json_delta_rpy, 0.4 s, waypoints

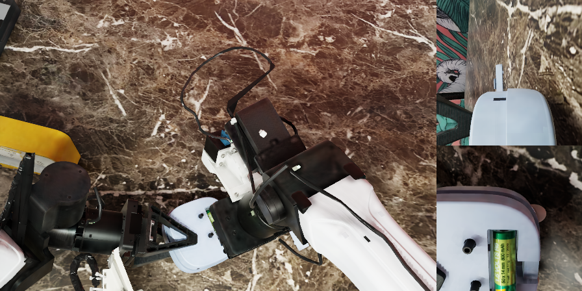R 225 -3 64, -19 34 -92, 59 -71 -38, 0. L 199 56 44, 16 -93 -33, -22 29 -93, 38. Camera 124 -13 754, 30 8 -95, 25 -97 0

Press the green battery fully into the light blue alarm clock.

{"right": {"position": {"x": -6.3, "y": 4.6, "z": -21.8}, "rotation": {"roll": 0.4, "pitch": 0.0, "yaw": 0.1}}, "left": {"position": {"x": -1.1, "y": 1.7, "z": -6.7}, "rotation": {"roll": 1.2, "pitch": 1.6, "yaw": 0.5}, "grip": 0.23}}
